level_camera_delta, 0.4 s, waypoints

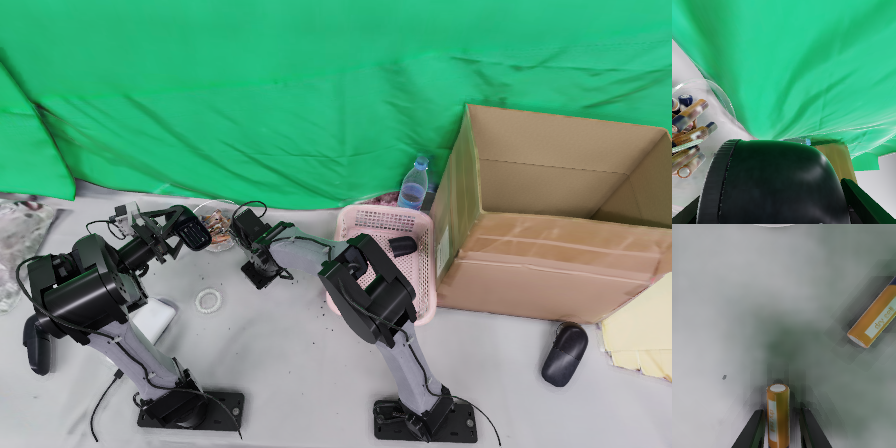R -153 863 424, -23 94 23, 68 -1 73, 26. L -325 732 483, 65 2 76, 10 -99 -6, 77. Camera 877, 2 84 55, 100 -2 0

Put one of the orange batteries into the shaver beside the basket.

R498500498500499500501 L500500500500500500459
